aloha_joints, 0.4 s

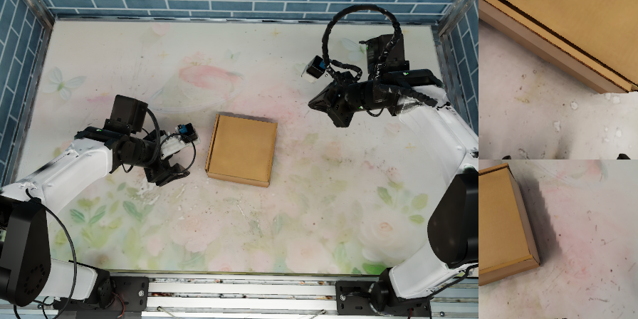R joints 8 103 80 -42 -35 -49, 404 -154 139, 26 62 -74, 90 -43 -4, 0. L joints -14 92 50 -29 29 47, 292 151 52, 16 -53 -83, -91 -41 9, 64. Camera 0 9 839, 36 0 -93, 2 -100 0
[-0.243, 1.599, 0.871, -0.504, 0.500, 0.826, 0.69, 0.137, 1.798, 1.392, -0.727, -0.610, -0.851, 0.00]

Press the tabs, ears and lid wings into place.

[-0.237, 1.896, 1.196, -0.764, 0.570, 1.327, 0.89, 0.138, 1.799, 1.405, -0.714, -0.606, -0.852, 0.00]
